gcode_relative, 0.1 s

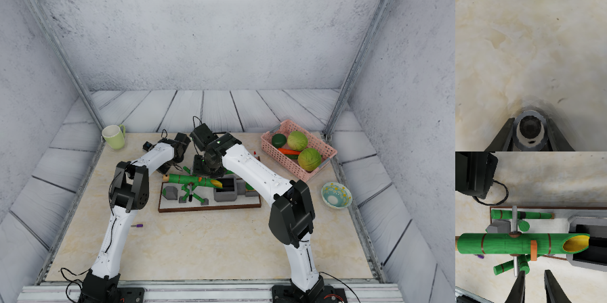R 364 22 185, 28 32 -91, 7 -95 -32, 20. L 530 255 20, 30 64 -70, 91 -42 1, 34. Camera -127 -64 881, 65 0 -76, -1 -100 0

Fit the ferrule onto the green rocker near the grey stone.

T1 G91 G1 X0.0 Y0.0 Z0.0 A0.0 B0.0 C0.0 S19.6
T2 G91 G1 X0.0 Y0.0 Z0.0 A0.0 B0.0 C0.0 S0.0
